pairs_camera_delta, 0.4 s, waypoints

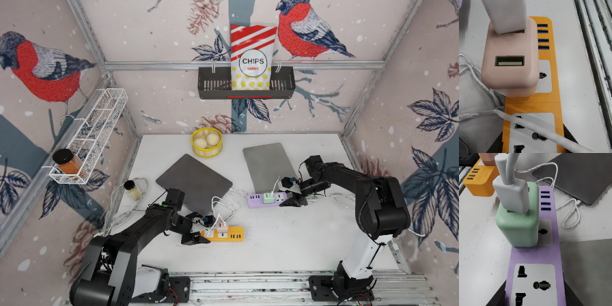R 205 185 874, -79 45 41, -10 -76 65, 48. L -81 300 807, 70 47 54, -2 77 -64, 48. Camera 875, 0 -64 -77

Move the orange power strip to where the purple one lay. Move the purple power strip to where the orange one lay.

R: position x=+1 y=-1 z=-1 rotation rx=+0.6 ry=+0.5 rz=+0.5 grip=-43 | L: position x=+60 y=+14 z=+1 rotation rx=-0.6 ry=-7.6 rz=-9.6 grip=-43
